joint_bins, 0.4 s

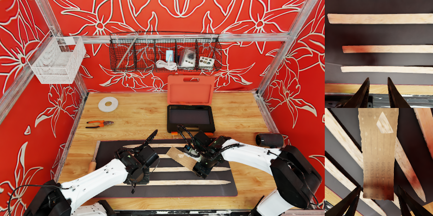R joints 42 93 53 -43 -1 -13, 216 -109 34, 8 10 -99, 80 -60 0, 72. L joints -45 69 40 -54 -9 -44, 160 179 65, 19 3 -98, 1 -100 -2, 37. Camera -124 69 875, 65 0 -76, -1 -100 -1

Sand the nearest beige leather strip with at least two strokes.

128 128 128 128 128 127 112 128 128 128 128 128 128 98
